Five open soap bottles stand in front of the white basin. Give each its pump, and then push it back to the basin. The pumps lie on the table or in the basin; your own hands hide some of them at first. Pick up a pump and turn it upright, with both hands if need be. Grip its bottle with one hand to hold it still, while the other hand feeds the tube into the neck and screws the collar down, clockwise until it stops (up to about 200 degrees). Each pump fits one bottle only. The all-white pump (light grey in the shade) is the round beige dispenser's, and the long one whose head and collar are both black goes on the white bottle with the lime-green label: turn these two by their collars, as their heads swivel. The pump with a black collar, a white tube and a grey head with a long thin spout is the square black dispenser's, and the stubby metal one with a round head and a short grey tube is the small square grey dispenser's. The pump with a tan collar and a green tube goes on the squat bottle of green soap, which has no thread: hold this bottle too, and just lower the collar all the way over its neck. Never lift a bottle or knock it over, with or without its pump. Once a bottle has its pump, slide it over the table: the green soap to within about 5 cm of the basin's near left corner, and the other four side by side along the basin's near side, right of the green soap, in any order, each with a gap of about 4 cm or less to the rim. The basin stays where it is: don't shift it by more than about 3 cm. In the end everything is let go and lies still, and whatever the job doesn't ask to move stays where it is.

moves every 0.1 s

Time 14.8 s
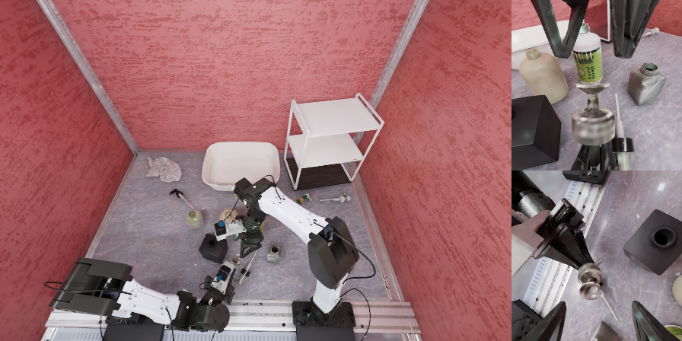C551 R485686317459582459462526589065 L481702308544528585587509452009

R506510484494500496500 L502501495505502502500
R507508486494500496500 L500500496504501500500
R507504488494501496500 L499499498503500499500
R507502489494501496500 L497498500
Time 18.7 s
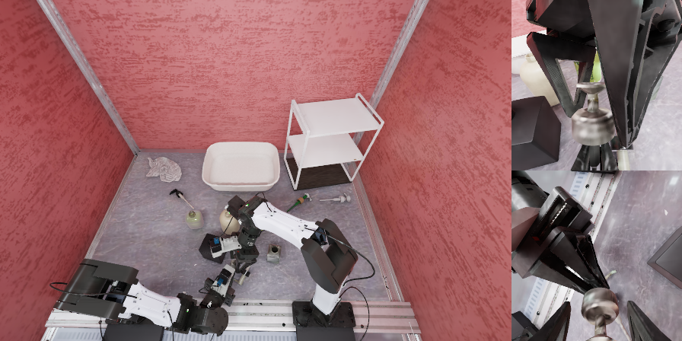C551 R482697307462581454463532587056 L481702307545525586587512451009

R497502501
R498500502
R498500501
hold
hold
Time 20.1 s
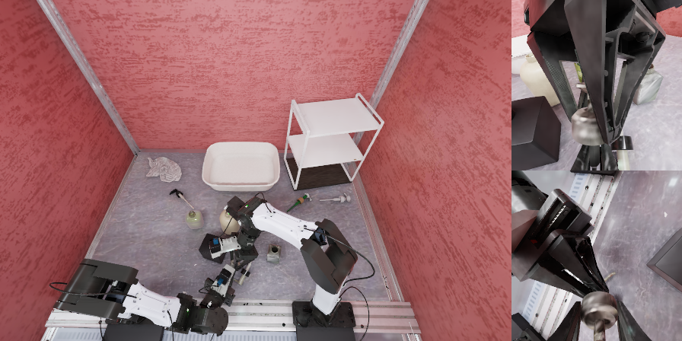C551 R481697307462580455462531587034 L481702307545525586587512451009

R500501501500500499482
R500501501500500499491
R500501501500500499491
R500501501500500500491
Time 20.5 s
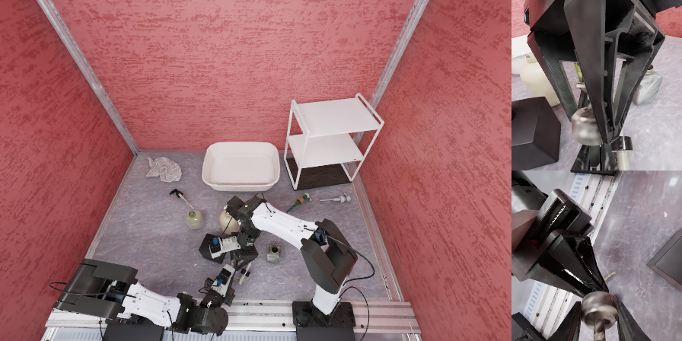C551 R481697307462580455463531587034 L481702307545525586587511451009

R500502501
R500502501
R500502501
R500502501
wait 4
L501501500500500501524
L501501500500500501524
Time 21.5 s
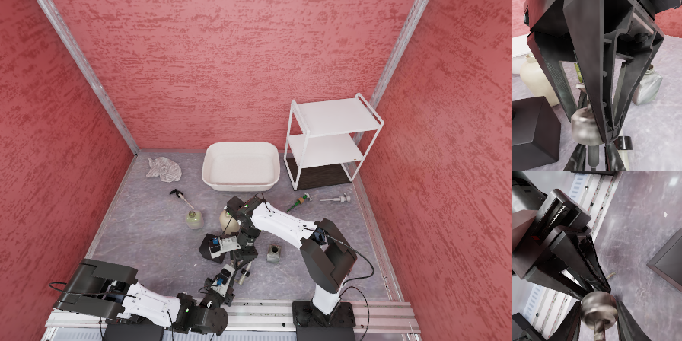C551 R481697307462580454463532587034 L481702307545525586587511451018

L501501500500500500515
hold
hold
hold
L492502496500498502500
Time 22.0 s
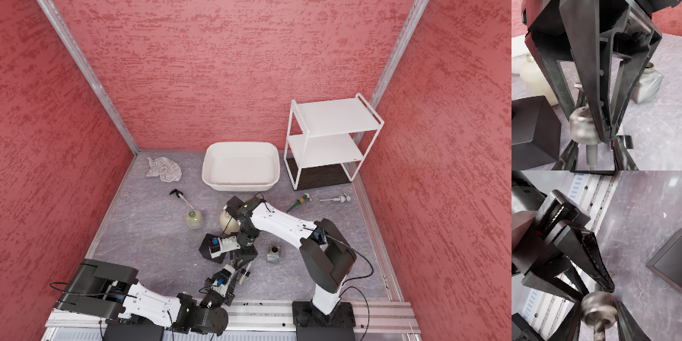C551 R481697307462580455462531587034 L481702306545525586586512451032

L482503492500496504500
L486492481501498500500
L492477475503499494500
L498472480503498491500
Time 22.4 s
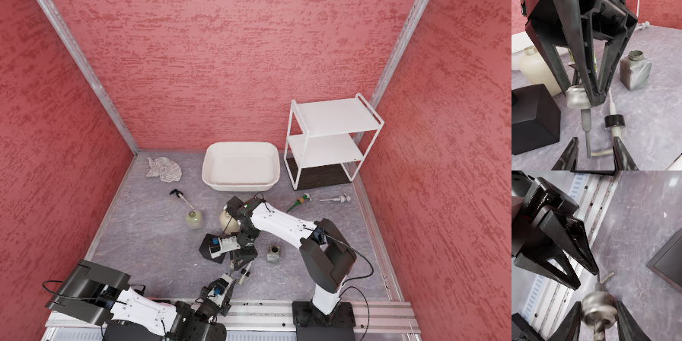C551 R481697307462580454462531587034 L479702299548527584584513448032

R509498503504499496490 L505475493505495492537
R517496508507499493490 L511481505506492493537
R524493511510498491490 L517483508507491494520
R527489513512498490490 L522484509508491494500
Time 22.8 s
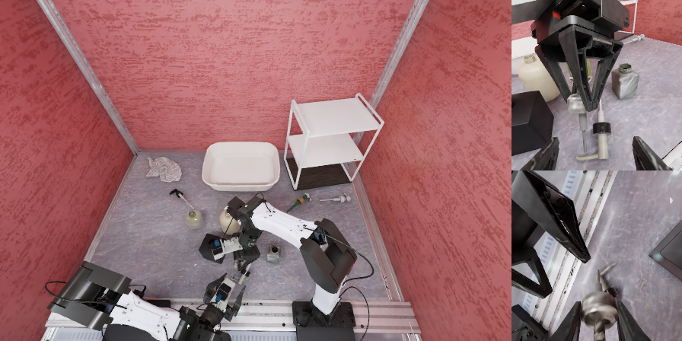C551 R485699308468585457463530588034 L484699297547522586586510450069

R532482518516498490490 L529481512509490492500
R536476522519498489490 L535478516510489491500
R530479518516498491490 L528480514508490492500
R533477518516498490490 L529478515507489491500
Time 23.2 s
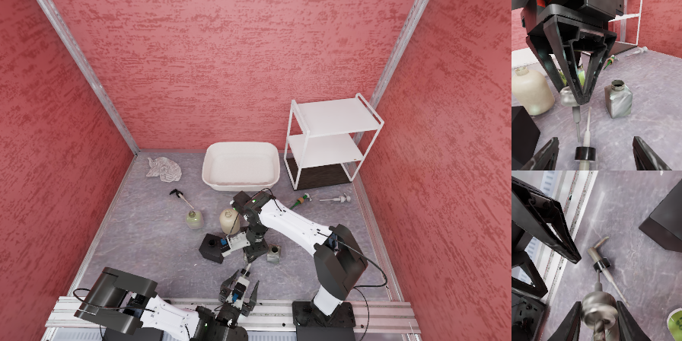C551 R493694313477593470463520591034 L495697299542514590590509457069

R536477518516498489490 L530477516507489491500
R532479516514498490490 L525482515506490492500
R534476517516498490490 L524484516506489493500
R536475517516497489490 L524484516506489493500
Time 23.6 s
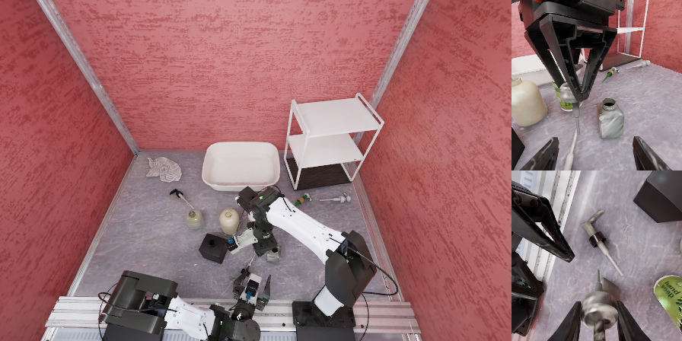C551 R502689317486597482462512592034 L504694303535507593593506464069

R534477517515498490490 L524484515505490492500
R533479517514499491490 L521489516504491493500
R530483516512499492490 L516492515503491493500
R527485515511500493490 L516494514502492493500
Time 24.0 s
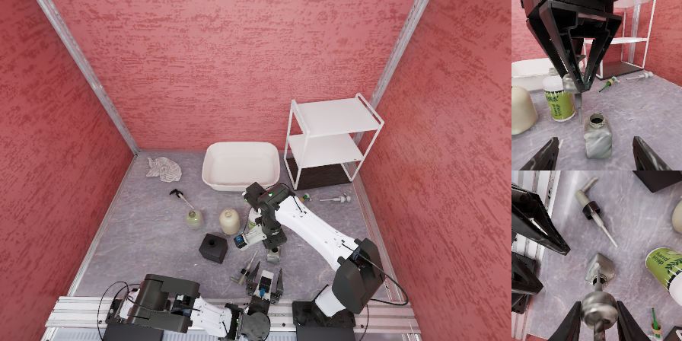C551 R511685321494600493462504592034 L512693306529501596596502471069

R523486513510500495490 L513496513501493494500
R517487511509500496490 L508496511501495496500
R513491507506500497490 L504499510501496497500
R509496504504500498490 L500502509501497499500
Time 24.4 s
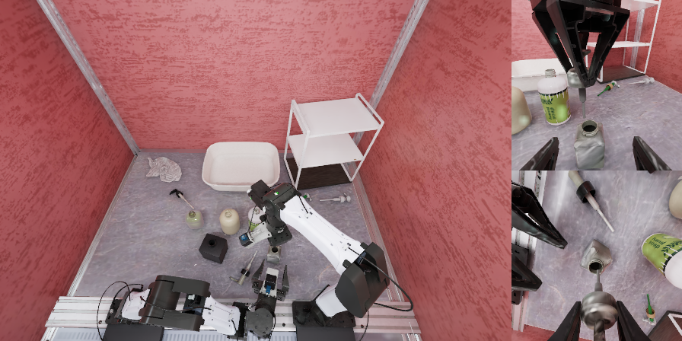C551 R514684324498600499461500592034 L516693308526499597597499474069

R507499502503501498490 L499505509500497499500
R507501501 L499506509
R506502501 L500506510
R504500502 L500507509500498500500
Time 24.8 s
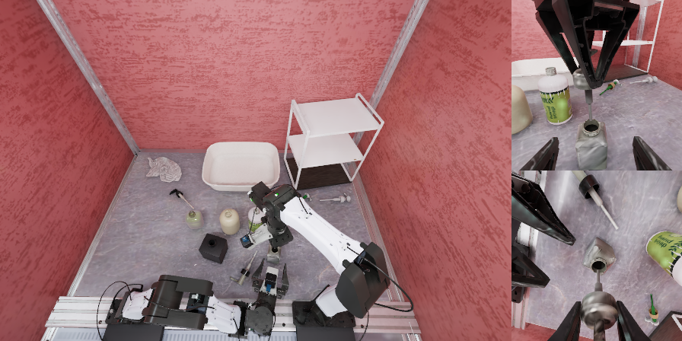C551 R516686323500600498461502592034 L515695310525499597597501475069

R503498503503501500490 L501505507
R502496504503501501490 L501502505
R502496503503501500490 L501500504
R502496503503501500490 L501499504
R503496503503501500490 L501499504
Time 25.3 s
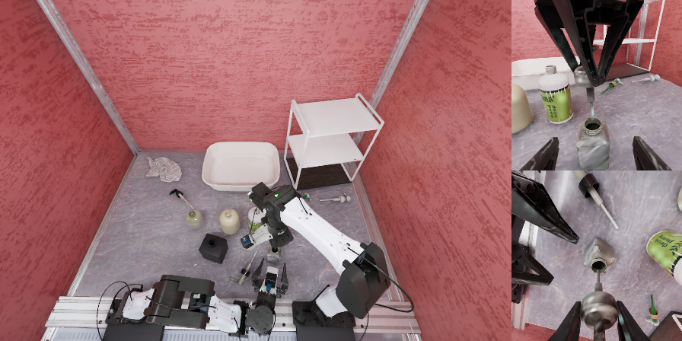C551 R516686323500600499461501592034 L515696310524499597597501476069

R502496503 L501499504
R502497502 L501499504
R501498502 L500500503
hold
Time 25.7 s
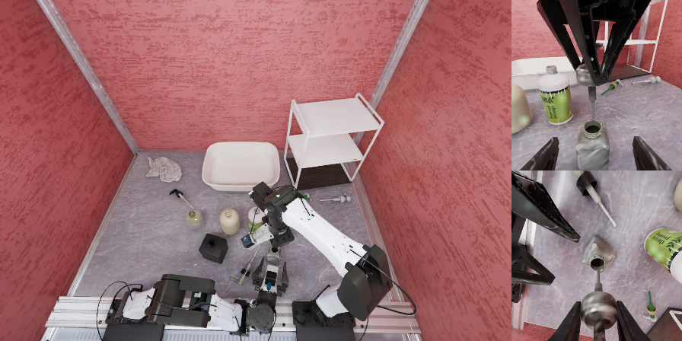C551 R517685324500600501461499592034 L515695311523499597597500477069

hold
hold
hold
L502512508500501499500
L504521514500502498500
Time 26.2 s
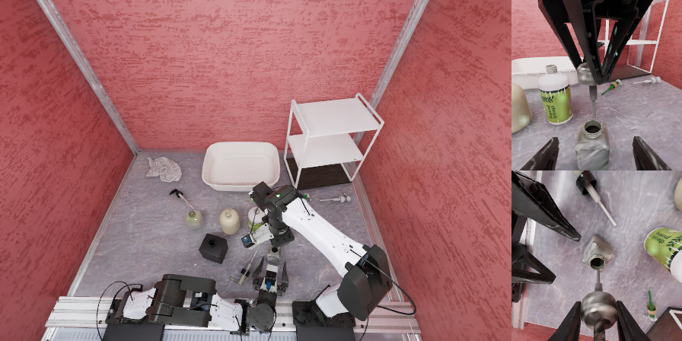C551 R517685324500600501461499592034 L515696312523499597597499477069

L503521514
L503519512
L505512508500503497500
L505512507500503497500
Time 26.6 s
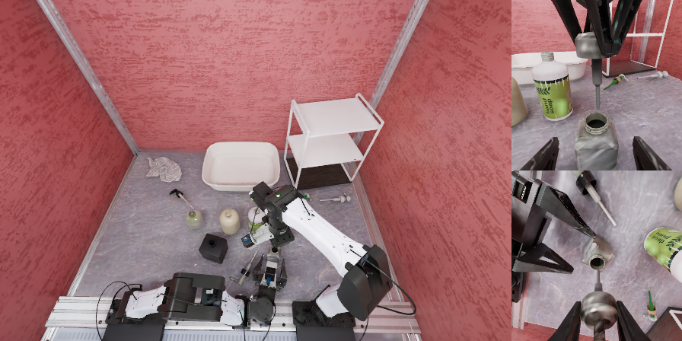C551 R517685324500600501461499592034 L515704317522499597597500478069

L504511507500503498500
L503510506
L504507505500503499500
L504506504
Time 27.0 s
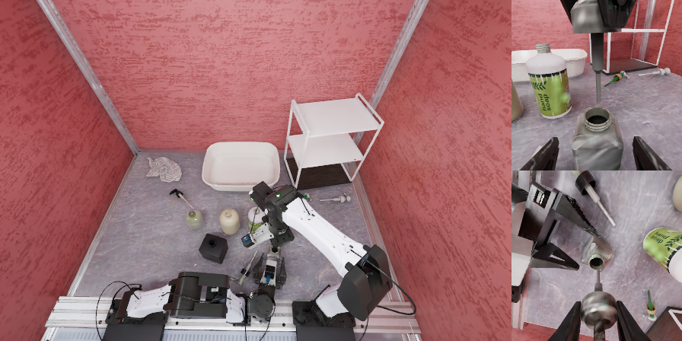C551 R516685324500600501461499592034 L516708319523499597597500477069

L504506504
L503506504
L503507504
L502505502
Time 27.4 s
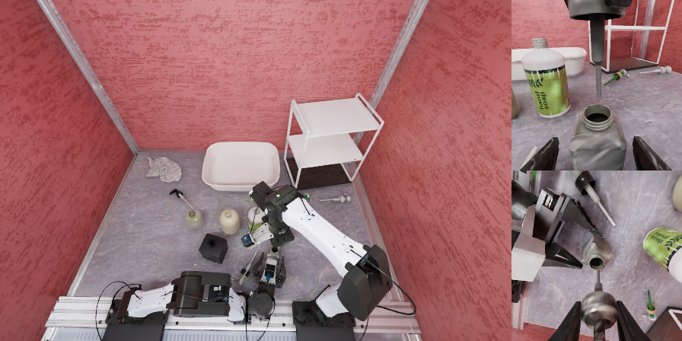C551 R516685324500600501462499592034 L516710321523499597597500477069

L502503501
L502500500
L503500499
L502500500
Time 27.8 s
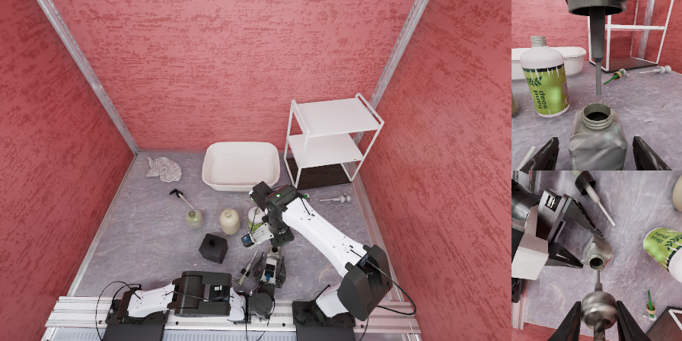C551 R516685324500600501462499592034 L516711321524499597597500476069

hold
hold
L500500500500500500460
L500500500500500500460
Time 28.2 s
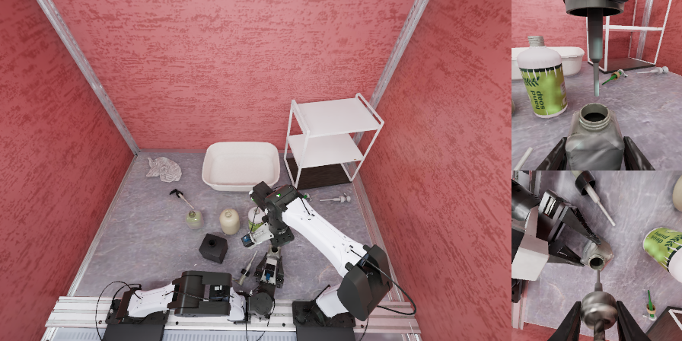C551 R516685324500600501462499592034 L516710321525499597597499475049

L499500500500499501460
L499501500500499501460
L499501500500499501460
L499501500500499501460
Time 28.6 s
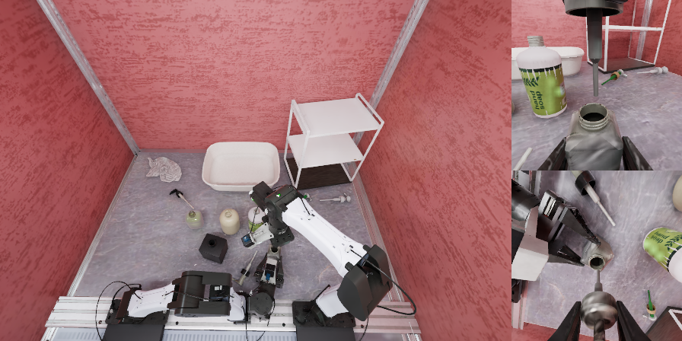C551 R516685324500600501462499592034 L517710321525499597597499475048

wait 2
L502501497
L504501495
L504501495
L505501494
L506500493
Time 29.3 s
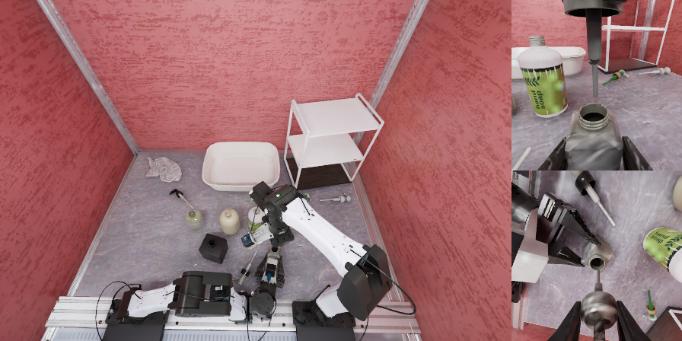C551 R516685324500600501462499592034 L517710321523499597597499477048

L505501493
L505500494
L504500494
L504501493
L504500493
L504500493
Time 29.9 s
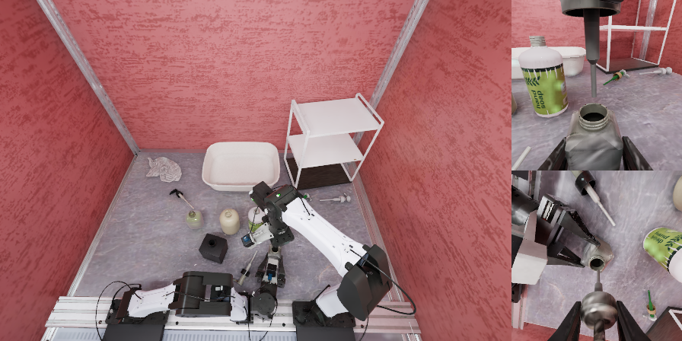C551 R516685324500600501462499592034 L517710321522499598598499478048

L504500494
L503500495
L502500498
hold
